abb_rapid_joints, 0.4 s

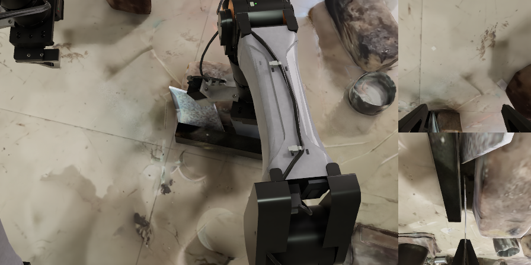R joints 20 127 121 -89 13 -71, 395 -102 121, -1 -24 -97, 100 2 -2, 1. L joints 10 122 122 -83 2 -96, 431 282 163, 13 0 -99, 96 26 13, 92. Camera 97 -65 755, 35 9 -93, 25 -97 0
T_ROB_R: MoveAbsJ [20.5,126.8,120.6,-88.7,13.3,-70.7], vmax, fine, tool0;
T_ROB_R: g_MoveTo 1.2;
T_ROB_L: MoveAbsJ [10.1,121.5,122.4,-83.0,2.0,-95.6], vmax, fine, tool0;
T_ROB_L: g_MoveTo 91.6;

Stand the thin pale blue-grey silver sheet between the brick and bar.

T_ROB_R: MoveAbsJ [20.6,128.4,122.8,-89.0,12.1,-70.6], vmax, fine, tool0;
T_ROB_R: g_MoveTo 16.2;
T_ROB_L: g_MoveTo 92.0;
